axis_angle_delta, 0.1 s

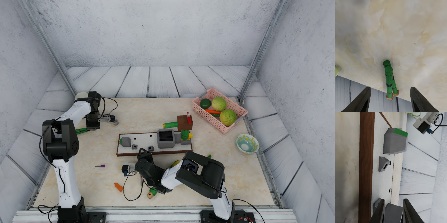R 290 65 73, 87 37 -33, 32 8 94, 26. L 472 363 63, 18 31 -93, -95 -20 -25, 58. Camera -127 -64 881, 65 0 -76, -1 -100 0

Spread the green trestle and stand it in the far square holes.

right position: 0.0 0.0 0.0; rotation: 0.88 -0.46 -0.15 0.1
left position: 0.2 0.0 0.4; rotation: -0.10 -0.97 -0.21 0.8; gripper: 5.8
